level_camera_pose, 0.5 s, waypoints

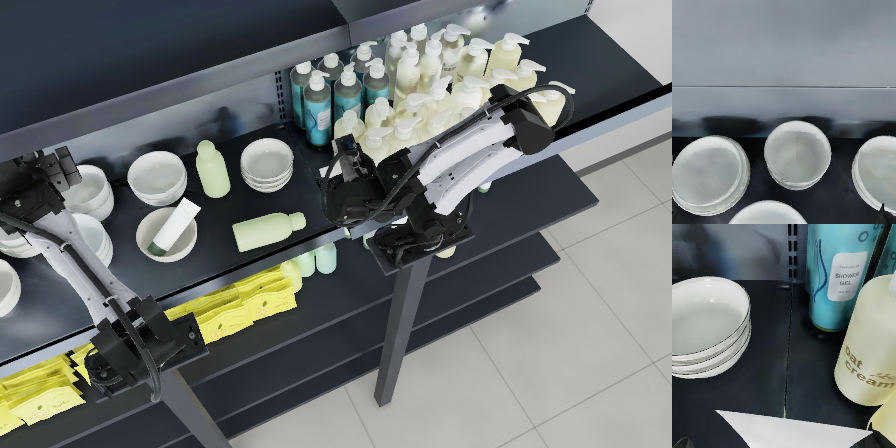R 0 991 758, -47 43 77, 86 4 51, 79. L -521 807 630, -34 54 77, 91 -2 42, 92. Camera 1116, 0 84 54, 100 0 0
R500748439453543577586504551079 L370702407466554577591498542092

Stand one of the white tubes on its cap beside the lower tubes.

R500750441454539580587500550080
